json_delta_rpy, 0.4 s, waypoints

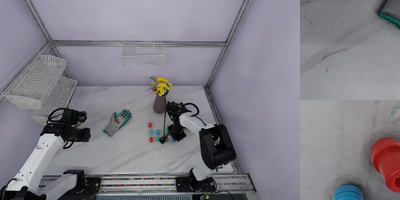R 242 -219 46, -3 -1 -100, 86 51 -3, 17. L 212 298 140, 33 0 -94, -1 -100 0, 49. Camera -128 -52 866, 64 -1 -77, -1 -100 1

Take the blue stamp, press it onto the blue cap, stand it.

{"right": {"position": {"x": 6.8, "y": 1.6, "z": -12.2}, "rotation": {"roll": 0.5, "pitch": -1.5, "yaw": -0.4}, "grip": 0.00}, "left": {"position": {"x": 0.3, "y": -0.1, "z": 0.1}, "rotation": {"roll": -0.1, "pitch": 0.1, "yaw": 0.3}, "grip": 0.51}}
